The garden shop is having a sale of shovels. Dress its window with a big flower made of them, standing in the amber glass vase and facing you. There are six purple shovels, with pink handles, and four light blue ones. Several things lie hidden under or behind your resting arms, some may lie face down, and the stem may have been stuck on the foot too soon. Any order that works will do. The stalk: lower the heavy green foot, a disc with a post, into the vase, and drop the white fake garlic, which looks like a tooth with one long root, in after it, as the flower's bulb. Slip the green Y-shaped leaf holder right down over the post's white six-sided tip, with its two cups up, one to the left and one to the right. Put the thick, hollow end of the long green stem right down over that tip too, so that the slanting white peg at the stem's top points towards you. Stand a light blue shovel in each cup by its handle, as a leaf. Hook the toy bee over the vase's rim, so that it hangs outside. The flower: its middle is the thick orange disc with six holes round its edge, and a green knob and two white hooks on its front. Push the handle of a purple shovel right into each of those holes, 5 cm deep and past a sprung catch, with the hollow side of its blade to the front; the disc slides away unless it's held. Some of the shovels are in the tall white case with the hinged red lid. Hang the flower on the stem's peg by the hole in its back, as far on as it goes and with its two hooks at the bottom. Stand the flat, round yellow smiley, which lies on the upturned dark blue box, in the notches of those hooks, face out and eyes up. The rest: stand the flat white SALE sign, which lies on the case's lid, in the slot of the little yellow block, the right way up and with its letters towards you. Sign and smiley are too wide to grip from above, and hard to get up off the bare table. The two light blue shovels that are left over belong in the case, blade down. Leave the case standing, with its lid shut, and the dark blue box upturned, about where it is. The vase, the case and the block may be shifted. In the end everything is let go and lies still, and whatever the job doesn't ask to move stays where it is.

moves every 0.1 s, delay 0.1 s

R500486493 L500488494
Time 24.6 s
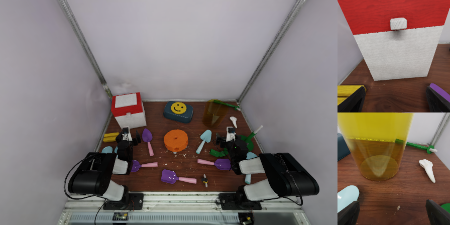C550 R592680353508534594599484497092 L432674355478517596598505521093

R500473487 L501475488
R500452481494500501500 L501457483496501500500
R499445478486500501500 L501451481489501500500
R499459482471500502500 L502469489475502500500
R499481484459499503500 L502491497463503499500
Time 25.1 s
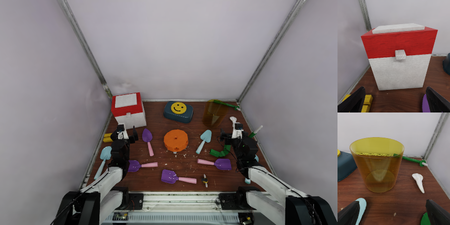C550 R592656350508527596599485496092 L432652350479509597598503521093

R500501471447499504500 L501516493451504498500
R499506456443499505500 L501528482446504496500
R498498434444500507500 L501521463447504494500
R496484419447501508500 L503507450450503492500
R495489417454501507500 L505500434452502490500
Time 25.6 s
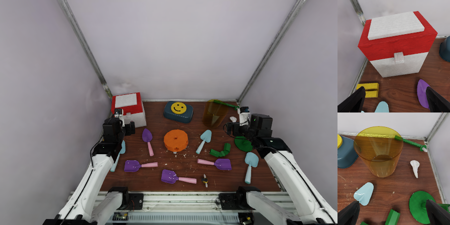C550 R593640345507567574599487502092 L432643351483551585599509514093

R495497420459502507500 L507497422452501488500
R496511438469501505500 L507500421457501489500
R497512458478501504500 L507501426463500490500
R497510475487501503500 L507509444473500493500
R497503486493501503500 L505510461481499495500
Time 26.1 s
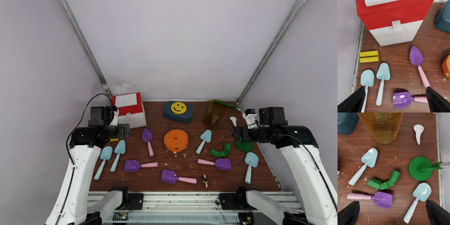C550 R593636327505589546600492505092 L433636332492582556599504509093

R497498492497501503500 L503508476488499497500
R497496495499501503500 L502503486493499498500
R498496497 L501499492497499498500
R499498498 L501497494
L500497496
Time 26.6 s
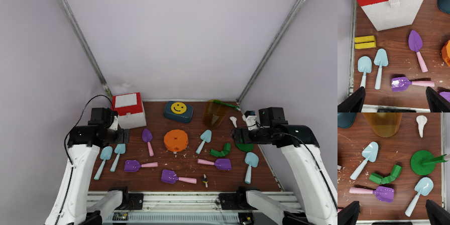C550 R592637325503591542600495504092 L434639325494589545600502509093

L500498498
hold
hold
hold
hold
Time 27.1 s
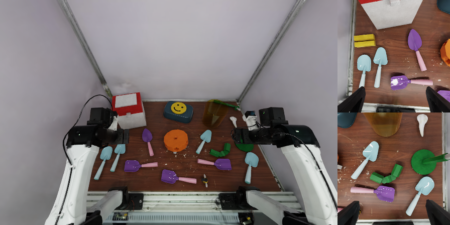C550 R592637324502591541600496504092 L434639324495589545600501509093

hold
R497494514502500498460 L503502509501505502500
R494489527503501496460 L506505518502511504500
R487484549506502493460 L512511533504521508500
R480484565508503492460 L518516545505530511500
R474486573511504492463 L523521551507536513500
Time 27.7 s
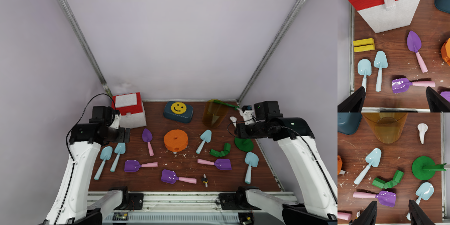C550 R588633333504590544600493506034 L435640329496589546600505500093

R470487575513506493482 L526525552507539515500
R465491573514506494500 L528526550509540515500
R460493572514505495500 L531524549511540516500
R456500570514504497500 L533525546512540516500
R453505568513503498500 L535525545512540516500
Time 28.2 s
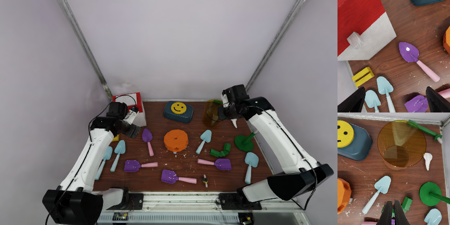C550 R571631360509584554599486505002 L445649347504586551588521458093

R452513564512502499500 L536527542512539516500
R450517563512500500500 L538528540513539516500
R451525560511498501500 L540529536514539516500
R451531560510497502500 L542529534514539516500
R455539559508495503500 L543528533515539516500
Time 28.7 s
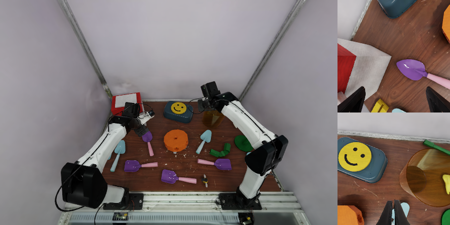C550 R551640382507579561599486507002 L459659361513581557556541428093

R458544558507493504500 L545528532515539516500
R467546552505490504500 L547528531516538517500
R473544547504488504500 L549529531517538517500
R481535538504488504500 L553529533517538516500
R489528533505489503500 L555528536518537516500
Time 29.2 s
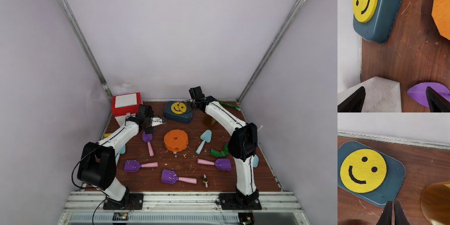C550 R538660399497578562598491516002 L476670373524577559510559420093

R494522526505491502500 L559524545518535514500
R494520522504492502500 L562517554519532513500
R495524518502492501500 L553509553516524508500
R496528516501492500500 L542506546512517505500
R497523512501494500500 L525503526507510503500
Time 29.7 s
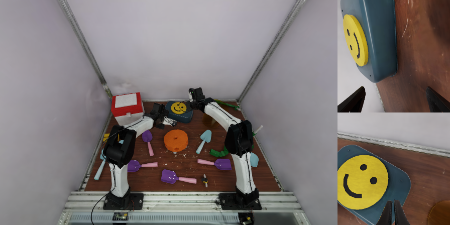C550 R538667406489576564597495524002 L496681390534572561473569433093

R497516509501496499500 L515502512504507502500
R496511506501497499500 L510504500502505501500
R496511504501497499500 L509506498501504501500
R496511504 L509506498500504501500
R496511504 L509506498500504500500
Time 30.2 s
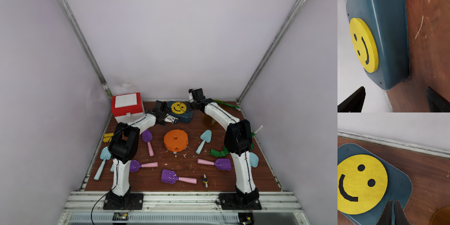C550 R538669408486576564596495527002 L499680396535570562469571437093

R498512503 L508506498500503500500
R499511501 L506505499
R499507500 L503503500
R500502499
hold
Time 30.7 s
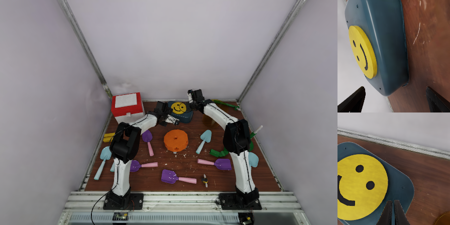C550 R537671409486575564596494528002 L501681395537570561466571439093

hold
R500501498
hold
hold
hold
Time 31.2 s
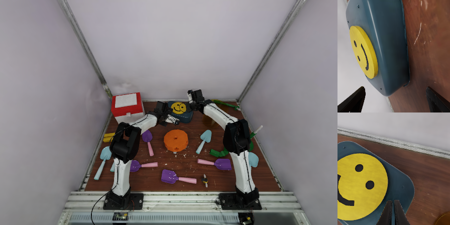C550 R537672409486576564596494528002 L501681395537570561467572439093

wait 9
R501506499 L506504509
R502513499 L512506517
R502511499 L512505517
R500506502 L513501515
R499500505503500501500 L512498512
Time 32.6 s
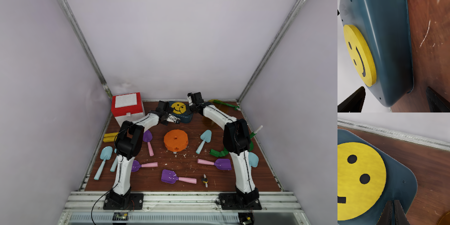C550 R538678407487578561596494529002 L503685399537570561466571438093

R499501505503500501500 L513497514
R499502504 L511499512
R500504503 L508501508
R500503503 L506499505
R500503503 L504500503
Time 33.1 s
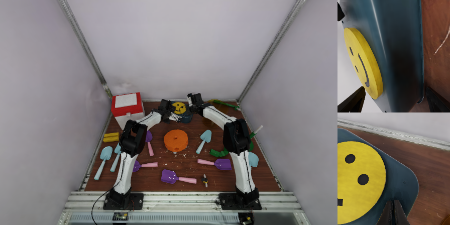C550 R538679407486577562596494528002 L507686404538570561466572439093

R500504503 L503501502
R500506503 L503503502
R500507503 L503504503
R500506502 L503501503
R500506501 L503500503
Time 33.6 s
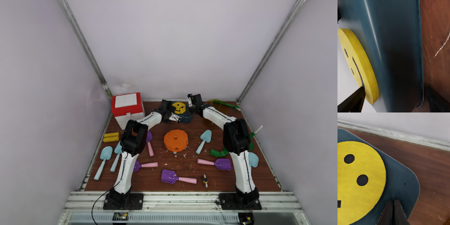C550 R538680408486576564596494528002 L508688404538570561466571439093

R501506500 L503500502
R501506500 L503500501
R501506500 L503500501
R501506500 L502500501
R501506500 L502500501
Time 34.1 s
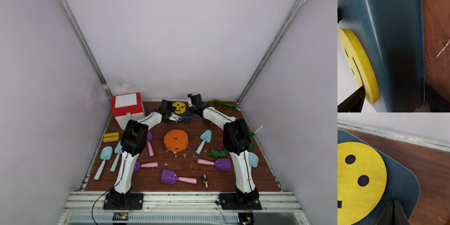C550 R537680408486575564596494528002 L508688405538570561466572439093

R501506500
R501506500
R501505500
R501505500
R501505500
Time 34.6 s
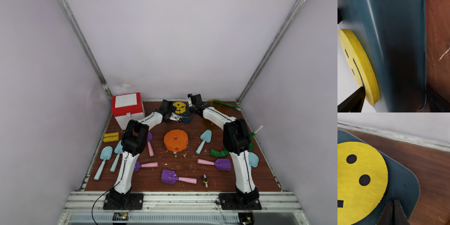C550 R537680408486575564596494528002 L509688405537570562467572439093

R500505499
R501505499
R501505499
R501505498
R501505498
R501505498
R501504498
R501504498
R501504498
R501504498
R501504498
R501504498
R501505498
R501505498
R501504498
R501505498
R501508498
R501508499
R501508498
R501509498
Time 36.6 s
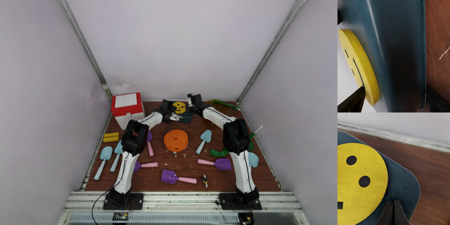C550 R537680409485575565596494528002 L509688405537570561467572439093

R501510498
R501510498
R501511497
R501511497
R501512497
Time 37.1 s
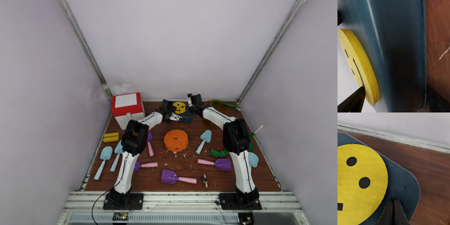C550 R537680409485574566596494528002 L509688405537570561467572439093

R501513496
R501513496
R502514496
R502514495497500499500
R502514495497500499500
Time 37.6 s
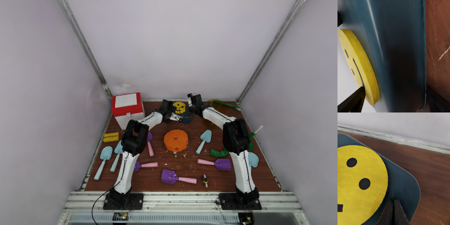C550 R537680410485573566596494528002 L509688405537570561467572439093

R502515495497500499500
R502515494496500499500
R502515494496500498500
R502516493496500498500
R502516494496500498500
